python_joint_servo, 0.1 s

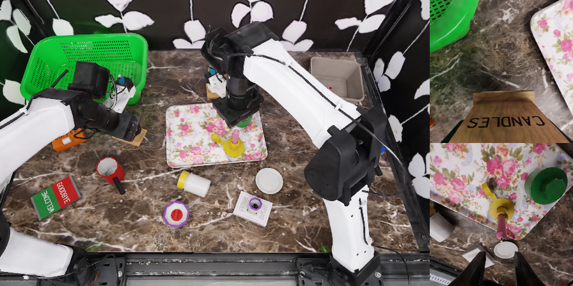R joints 36 127 126 -90 1 0, 347 -63 154, 0 -2 -100, 58 -81 2, 32. L joints -12 92 63 -38 4 11, 364 237 98, 36 -13 -92, -35 -94 0, 76. Camera -3 -2 719, 45 -1 -89, 0 -100 1
right.servo_j([0.624, 2.215, 2.197, -1.569, 0.022, -0.005])
right.gripper.move(0.032)
left.servo_j([-0.202, 1.608, 1.098, -0.657, 0.067, 0.200])
left.gripper.move(0.076)

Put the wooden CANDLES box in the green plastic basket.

left.servo_j([-0.170, 1.637, 1.275, -0.812, 0.063, 0.187])
left.gripper.move(0.064)
